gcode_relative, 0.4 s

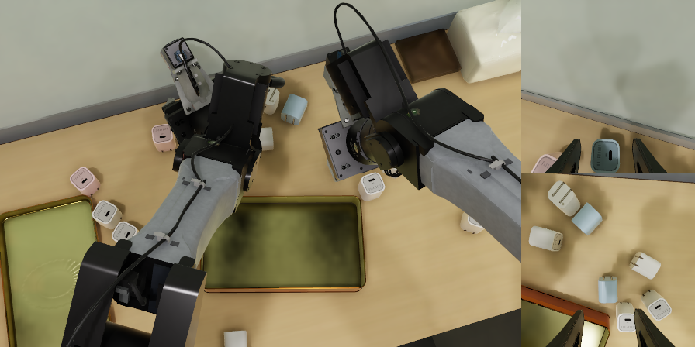R 359 -154 102, 35 2 -94, 8 -100 1, 49. L 505 34 65, 78 20 -60, 27 -96 2, 48. Camera 111 41 838, 31 -9 -95, -28 -96 0

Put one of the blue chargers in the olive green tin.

T1 G91 G1 X0.5 Y0.2 Z0.1 A-0.1 B0.0 C0.0 S48.4
T2 G91 G1 X-1.5 Y1.0 Z-22.6 A0.2 B0.2 C-0.2 S48.3
